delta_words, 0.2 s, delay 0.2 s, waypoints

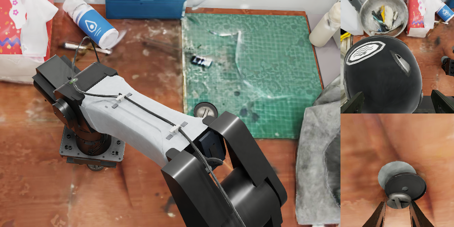R -46 779 280, 1 100 -2, 100 -1 -8, 35. L -294 498 257, -5 88 47, 100 2 7, 92. Camera 798, 10 89 43, 99 -11 0

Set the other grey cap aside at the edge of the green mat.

R right 19 up 60 away 4 tipaway 4 tipleft 4 close 16 L right 0 tipaway 0 open 1
